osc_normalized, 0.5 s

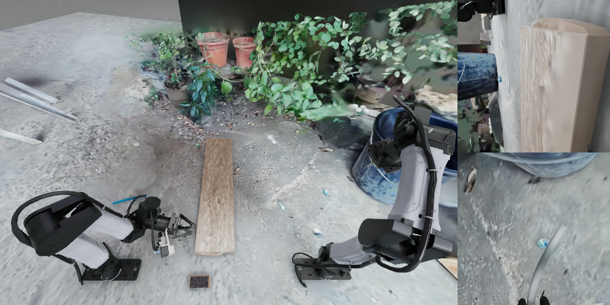R 270 -560 339, 38 -34 -86, -91 -31 -28, 7. L 133 117 62, -8 -94 -34, -4 34 -94, 67. Camera -125 -29 823, 67 -1 -74, 0 -100 2

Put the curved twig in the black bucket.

[0.130, -0.426, 0.264, -0.273, -0.050, 0.112, 1.00, 0.000, 0.000, 0.000, 0.000, 0.000, 0.000, -0.44]
